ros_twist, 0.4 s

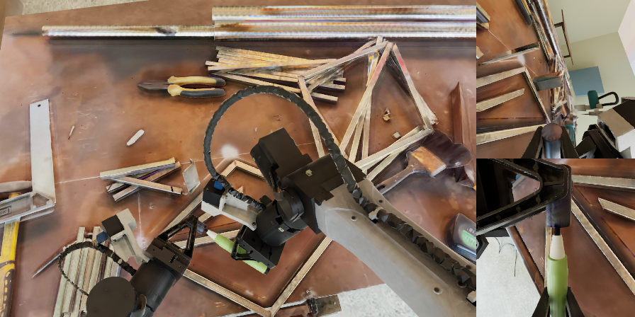R 229 -93 102, 0 55 -84, 67 -62 -41, 16. L 293 -29 119, 68 -72 -16, -8 -28 96, 18. Camera 91 -43 702, 44 -15 -88, -33 -95 0

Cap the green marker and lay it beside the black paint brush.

right_twist: {linear: {x: 0.000, y: 0.000, z: 0.000}, angular: {x: 0.00, y: 0.00, z: 0.00}}
right_gripper: {position: 0.001}
left_twist: {linear: {x: -0.021, y: -0.018, z: -0.007}, angular: {x: 0.00, y: 0.00, z: 0.00}}
left_gripper: {position: 0.004}
